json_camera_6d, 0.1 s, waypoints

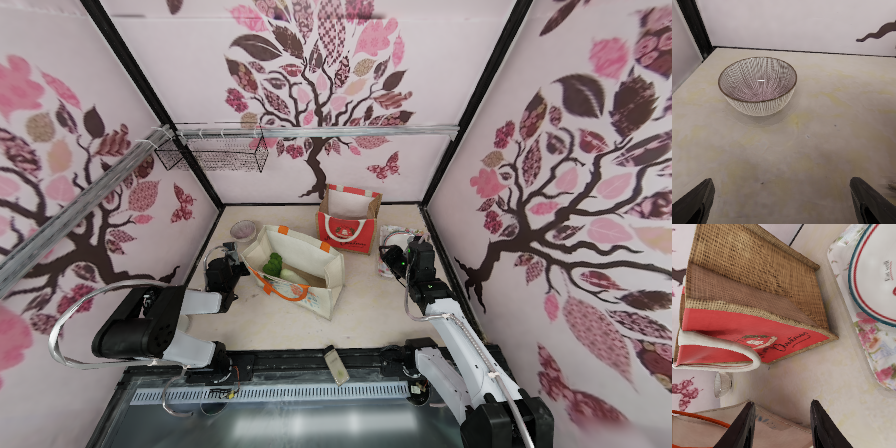R 176 102 706, -32 -28 91, 57 71 42, 42. L -392 136 826, -9 -45 89, 99 -8 6, 96. Camera 799, 0 -64 -77
{"right": {"position": [0.176, 0.102, 0.706], "rotation": [0.762, -0.645, 0.065, 0.566, 0.710, 0.418], "gripper": 0.042}, "left": {"position": [-0.392, 0.136, 0.826], "rotation": [-0.046, -0.888, -0.458, 0.995, -0.082, 0.059], "gripper": 0.096}}

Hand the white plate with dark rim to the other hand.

{"right": {"position": [0.223, 0.120, 0.727], "rotation": [0.904, -0.426, 0.037, 0.388, 0.854, 0.347], "gripper": 0.041}, "left": {"position": [-0.392, 0.136, 0.826], "rotation": [-0.046, -0.888, -0.458, 0.995, -0.082, 0.059], "gripper": 0.096}}
